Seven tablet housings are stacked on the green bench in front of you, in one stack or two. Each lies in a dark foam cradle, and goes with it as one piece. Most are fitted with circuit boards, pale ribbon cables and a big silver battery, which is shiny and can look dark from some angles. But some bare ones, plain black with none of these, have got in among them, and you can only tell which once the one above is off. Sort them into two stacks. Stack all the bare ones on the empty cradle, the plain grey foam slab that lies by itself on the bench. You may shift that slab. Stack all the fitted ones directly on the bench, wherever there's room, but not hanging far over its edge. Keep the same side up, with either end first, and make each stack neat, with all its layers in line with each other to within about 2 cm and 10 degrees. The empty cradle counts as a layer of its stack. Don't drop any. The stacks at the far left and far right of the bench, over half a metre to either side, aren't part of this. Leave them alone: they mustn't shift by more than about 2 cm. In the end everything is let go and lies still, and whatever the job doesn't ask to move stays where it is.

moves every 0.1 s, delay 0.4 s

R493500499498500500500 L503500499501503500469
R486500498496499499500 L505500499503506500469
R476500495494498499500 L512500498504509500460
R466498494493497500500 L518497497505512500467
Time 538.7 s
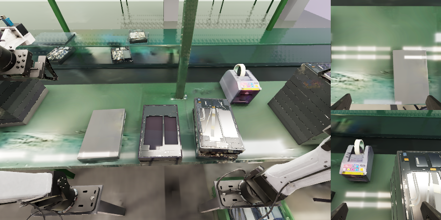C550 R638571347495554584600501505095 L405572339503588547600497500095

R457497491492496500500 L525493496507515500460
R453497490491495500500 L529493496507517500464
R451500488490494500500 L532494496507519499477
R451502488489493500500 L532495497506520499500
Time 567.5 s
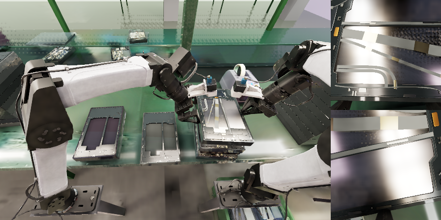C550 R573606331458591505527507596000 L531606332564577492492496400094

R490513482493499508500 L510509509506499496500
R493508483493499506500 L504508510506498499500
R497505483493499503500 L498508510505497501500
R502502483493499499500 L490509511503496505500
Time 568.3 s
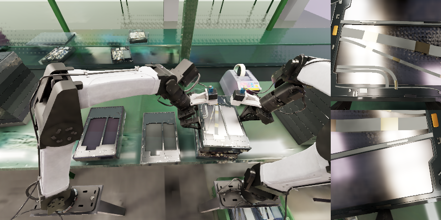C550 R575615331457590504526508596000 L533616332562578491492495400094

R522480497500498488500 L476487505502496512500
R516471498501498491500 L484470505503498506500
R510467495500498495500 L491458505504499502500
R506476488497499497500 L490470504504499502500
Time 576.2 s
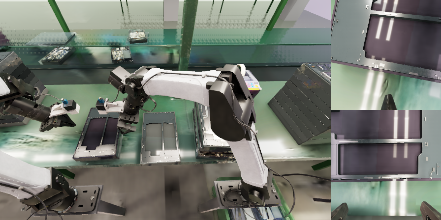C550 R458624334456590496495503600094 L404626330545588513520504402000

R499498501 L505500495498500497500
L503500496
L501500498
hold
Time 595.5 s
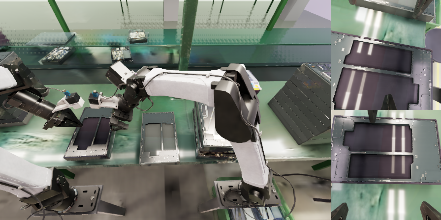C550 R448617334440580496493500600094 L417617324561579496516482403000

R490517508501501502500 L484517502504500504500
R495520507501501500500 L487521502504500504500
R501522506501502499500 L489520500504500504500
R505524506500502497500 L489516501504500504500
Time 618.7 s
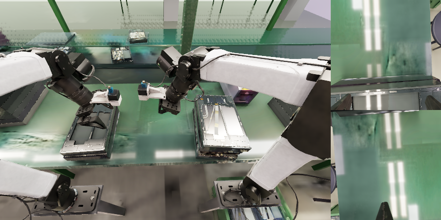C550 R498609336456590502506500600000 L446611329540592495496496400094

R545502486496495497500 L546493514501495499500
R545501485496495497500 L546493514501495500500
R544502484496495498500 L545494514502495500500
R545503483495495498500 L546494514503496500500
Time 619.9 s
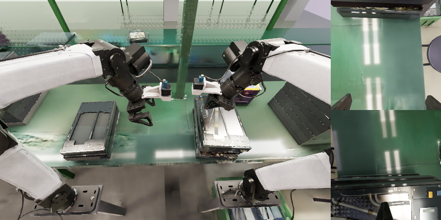C550 R542604337457590507510497599000 L489605328543590492494494400094

R537504481495501502500 L550500512504497496500
R534504482494501502500 L549500512503497495500
R520504482494499502500 L536500511503497496500
R515504483494498503500 L534500512503497495500
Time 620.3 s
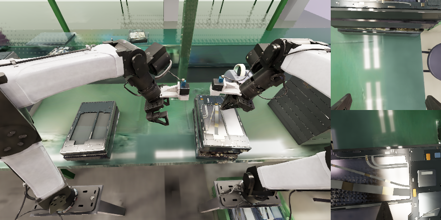C550 R559604336459591509515497599000 L505605329545589492493494400094

R514504485494499503500 L532500510503497495500
R515504486494500503500 L534500509503498494500
R511504487493499503500 L531501508503499495500
R506506488493498503500 L527502508503499494500
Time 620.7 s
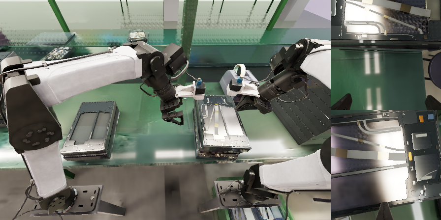C550 R570604335460591512520496598000 L515605330547588492493495400094

R504506489493498502500 L524503508503499494500
R504506490494499502500 L523503507502499494500
R504506490493499502500 L523505505502499494500
R504507490493499502500 L521507505501499495500
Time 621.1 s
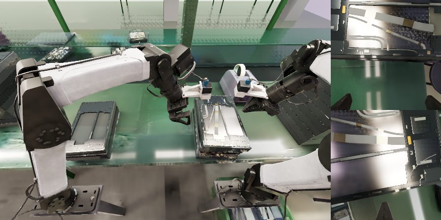C550 R576605334460591513523496597000 L521606330549587493494495400094

R502509490493499501500 L519510504501499494500
R500510490493499500500 L516513504501499494500
R499510490493498500500 L513513503501499495500
R498509490493498500500 L513505505502499495500
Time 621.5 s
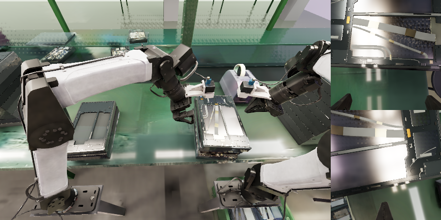C550 R578605334460591514524495597000 L524605331553584494494497400094

R497509489493499501500 L514497506503499495500
R497509489493499501500 L512496506503499495500
R497509489492499502500 L511497505502499496500
R496508489493499502500 L510497504502499497500
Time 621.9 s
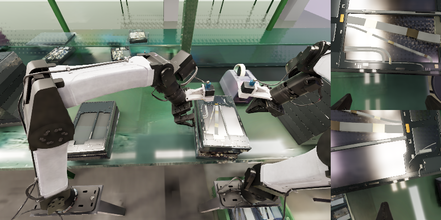C550 R580606334461591514524495597000 L526610331555583492494495400094

R496506489493499502500 L508499503
R497505491494499501500 L506500502
R498502494496499501500 L505500502
R499501496 L502501502
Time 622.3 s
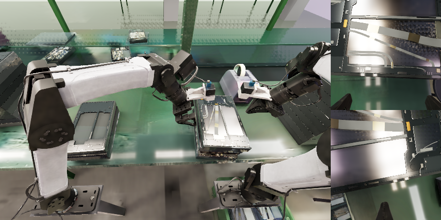C550 R580606334462591514524496597000 L527609331557582493494496400094

R499500498 L501502502
L501501502
hold
hold
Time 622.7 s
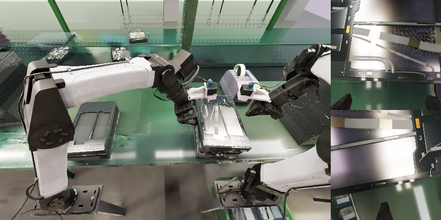C550 R579608331460591508524501597000 L529609331559581494494497400094

hold
hold
hold
R500507501 L499507499
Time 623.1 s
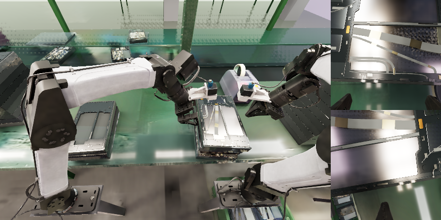C550 R579608331460591508523502597000 L529609332559581494494497400094

R499513500 L500512498
R499516501 L500517497
R500512503 L498518496
R501509506504500499500 L498516497
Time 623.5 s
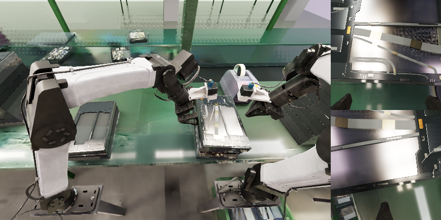C550 R579608331460591508523502597000 L529609332559581495494497400094

R501508506504500499500 L499513499
R500508506503500499500 L500513499
R499508506503500499500 L500515498
R498506506503500499500 L500515498
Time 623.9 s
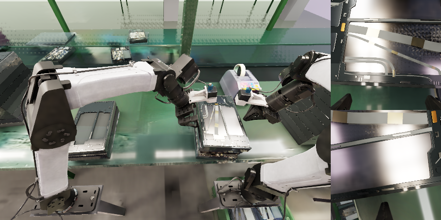C550 R578613330459591505523504597000 L530612331558581495494498400094

R496506505503500499500 L501515498
R497503505503501499500 L500513498
R499501505503501499500 L498511498
R500498505503502499500 L497509498
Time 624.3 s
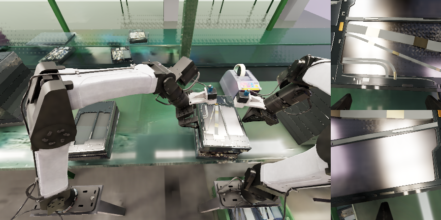C550 R578615330459591506523504597000 L530614332559580495494499400094

R500498505503502499500 L497509498
R500498504 L496509498
R499498504 L496509498
R499498503 L497508498
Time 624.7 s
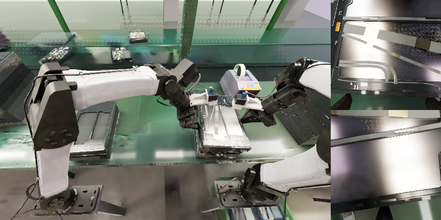C550 R578617330460591506522503598000 L531615332559580496494499400094

R499498502 L498504499
hold
hold
hold
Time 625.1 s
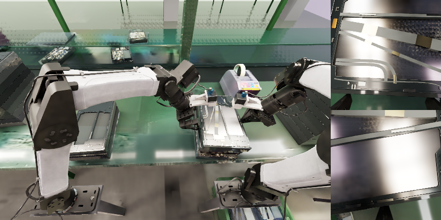C550 R578617331460591507523502597000 L531616331559581495494498400094

hold
hold
hold
R496498500500499503500 L503498500500501497500
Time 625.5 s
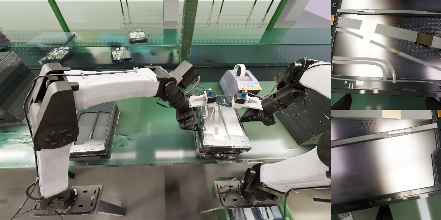C550 R578617331461592509524501597000 L531617331558581495494498400094

R493496500500500505500 L507495500500501495500
R490495500500500507500 L509492500500502494500
R489495499500500507500 L512488499500503492500
R488494498499499508500 L513486498500503492500
R487495497499499508500 L515485497501504491500
R486494496499499508500 L517480496502504490500
R483491496499499510500 L522474496503505487500
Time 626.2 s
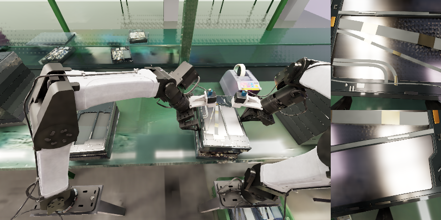C550 R576616331458590510524501597000 L532617331560580495494499400094

R481491495498499511500 L521474496503505487500
R479490495498499513500 L521474496503505487500
R477489494498499514500 L521474496503505487500
R475488494498499515500 L521474496503505487500
R473487493498499516500 L521474496503505487500
R471486492497499517500 L521474496503505488500
R469486492497499518500 L520475498503505488500
R467485491497499519500 L520475498503504488500
R466479490497499520500 L519472500504504488500
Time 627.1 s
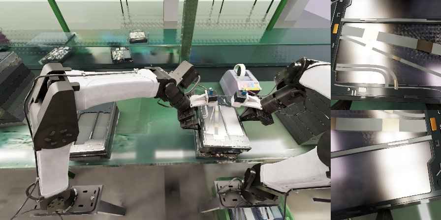C550 R575616332456589510524501597000 L533616331562578495493499400094

R465473489497499520500 L519468503505503489500
R463466488496499521500 L518461503505503488500
R462460487496499521500 L517454503505503488500
R460455488496500521500 L516447504505504488500
R460454489497500521500 L515440505506504487500
R455457495498500520500 L508443505506504486500
R449460498500500521500 L501448504506505486500
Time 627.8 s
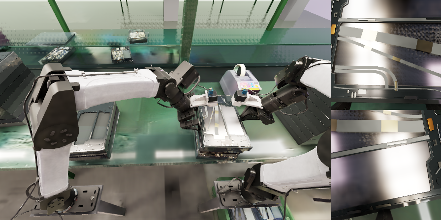C550 R575614331456589510524501597000 L532616331562579494493498400094

R439470497499499521500 L491451504507505485500
R433477496497499521500 L485450504509506483500
R430481497497498520500 L480451503509506483500
R432485499498498518500 L480452504510506483500
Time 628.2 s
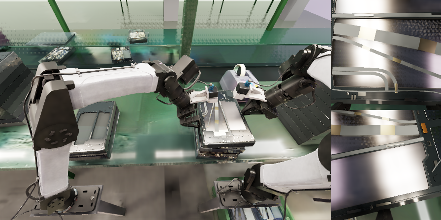C550 R573606332456589511524499597000 L531612331560580493494496400094

R435487500498498517500 L480455503509506483500
R436487502498498517500 L480458502508506484500
R437486504499498516500 L480459501507506484500
R437485507500497515500 L479462501507506485500
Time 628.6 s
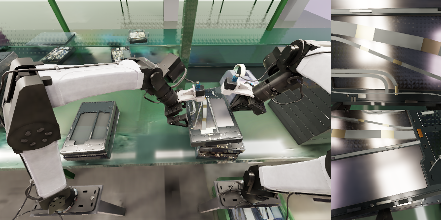C550 R560602334454588512522499598000 L519611332559581493496494400094

R436485508501497514500 L478464500507506485500
R436485509501496513500 L477465500506506486500
R435487510501496513500 L478467501507506485500
R435488510502495513500 L479468501507507485500
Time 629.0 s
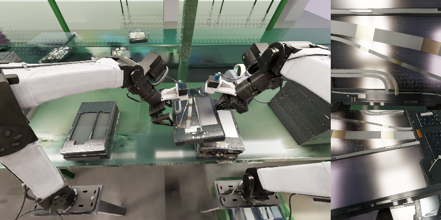C550 R546602335451587511521499598000 L505610332558581493497494400094

R436492510503495513500 L484472503508507484500
R436495510504495514500 L488474505509507483500
R439502511504494514500 L493483506509507482500
R441509511504494514500 L496489506510506482500
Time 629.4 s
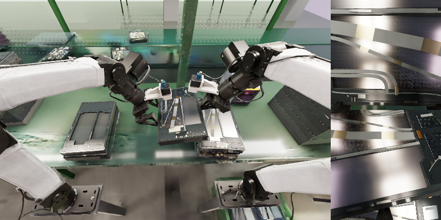C550 R533602335450586509519500598000 L491610332558581493498493400094

R444514511504494513500 L500497506509506483500
R446516511505494513500 L501500506509506484500
R448515512506495512500 L502501508508506485500
R448515512507495511500 L501503508508506486500
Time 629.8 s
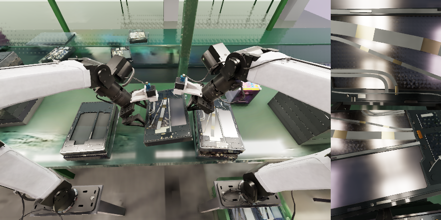C550 R521606336450586509518500598000 L480614332558581494499493400094

R448516513507495510500 L501506509507506487500
R448517513506495510500 L501510509507505488500
R450518513506495510500 L504513508506505489500
R452517512506494511500 L506514508506505490500
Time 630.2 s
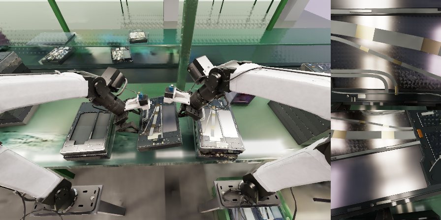C550 R514616336451587507517502599000 L473624332558582495501493400094

R459516511507494512500 L509514507505505490500
R463515511507495513500 L510513506504504491500
R468512510506495512500 L508511504503503492500
R473510510505496510500 L506509503501502494500
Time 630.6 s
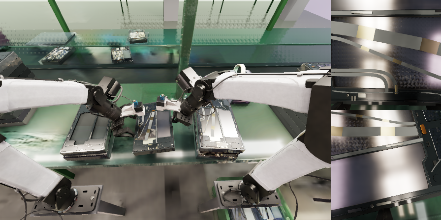C550 R509629336457590505517503598000 L467635332557582496501494400094

R478506509505497508500 L502506501500501496500
R483504508504497506500 L498506499498500498500
R491501507503498503500 L493507496496499502500
R498502506502500500500 L488509494495498505500
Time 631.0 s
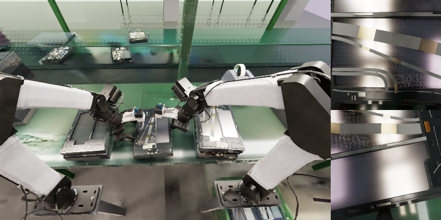C550 R509637336459591504517504598000 L466642332557582496500495400094

R506501506502501496500 L483508493495497508500
R512500506502501493500 L478508492494496512500
R519494506502502490500 L476500495496497514500
R522487507503502489500 L475491497498497515500
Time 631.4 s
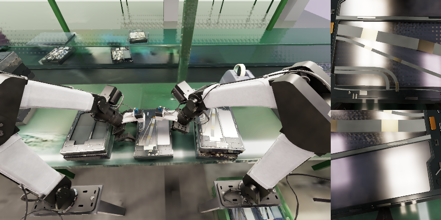C550 R510640335461592504518504598000 L467643332558581497500496400094

R517474510504502492500 L481476500499498511500
R510464511505501496500 L487464500500499507500
R506471512505500498500 L487474496498499506500
R505482510504500499500 L485489490495499507500
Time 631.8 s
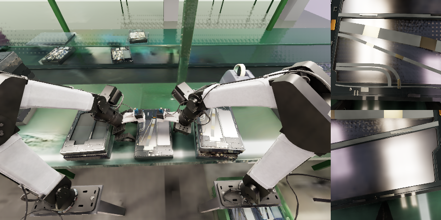C550 R514641333468595502519505598000 L465643333555584498501497400094

R505493508503500498500 L483502484492499508500
R504495509503500499500 L483505485492499508500
R502495510503500499500 L484505487493499508500
R501494511504500500500 L485504488494499507500
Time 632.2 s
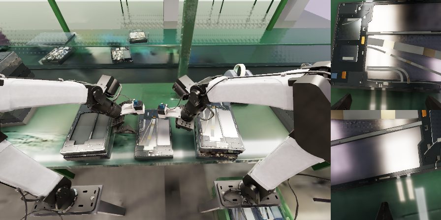C550 R515633334470595504520502598000 L466632338556583504501504400094

R500494510504500500500 L486504489495499507500
R500496508 L489502491496500505500
R499497505 L492501493496500504500
R499498503 L494500495497500502500
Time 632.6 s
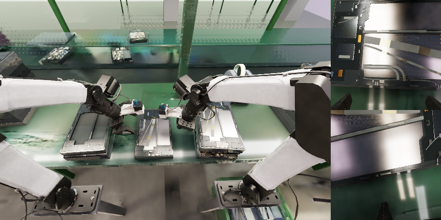C550 R516633334472596503520503598000 L466633336554584502501501400094

R498499502 L496500497
R498499501 L498500498
R498499501
hold
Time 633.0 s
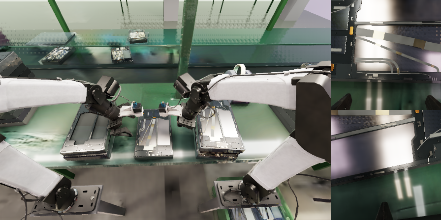C550 R517632336472596505520500598000 L463634334550586499500498400094

hold
hold
hold
R501495500499495501500 L502495501501500501500
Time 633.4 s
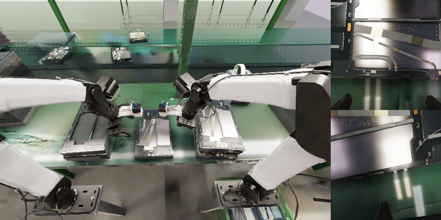C550 R517632336472596506520500598000 L462634333550587497501497400094

R503491499499491502500 L504489501
R508482497498488503500 L509480501
R513477493497487503500 L514473500500500502500
R519471490496488504500 L521469497
R522468488496490505500 L524468494498499503500
R526470485495492505500 L526470493497499502500
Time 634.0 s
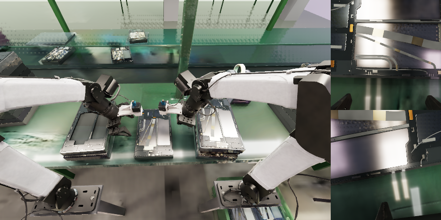C550 R517630338471595506516498599000 L463632334549587499501498400094

R527473483495493505500 L526472493496498502500
R529480483494494504500 L529479494496498501500
R531485483494495504500 L532485494495498501500
R535492484494496504500 L537496495495499502500
